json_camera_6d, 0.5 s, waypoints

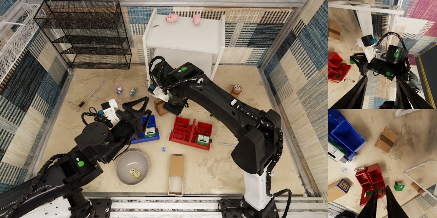R 50 -9 686, 4 29 96, 48 -85 24, 19. L -55 -6 521, 57 -67 47, -4 -60 -80, 60. Camera 744, -1 -52 -86
{"right": {"position": [0.050, -0.009, 0.686], "rotation": [-0.876, -0.449, 0.173, 0.480, -0.845, 0.236], "gripper": 0.019}, "left": {"position": [-0.055, -0.006, 0.521], "rotation": [-0.822, -0.436, 0.367, -0.040, -0.598, -0.801], "gripper": 0.060}}

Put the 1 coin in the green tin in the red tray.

{"right": {"position": [0.115, -0.046, 0.616], "rotation": [-0.492, -0.862, -0.123, 0.852, -0.447, -0.273], "gripper": 0.014}, "left": {"position": [-0.055, -0.006, 0.521], "rotation": [-0.822, -0.436, 0.367, -0.041, -0.597, -0.801], "gripper": 0.059}}
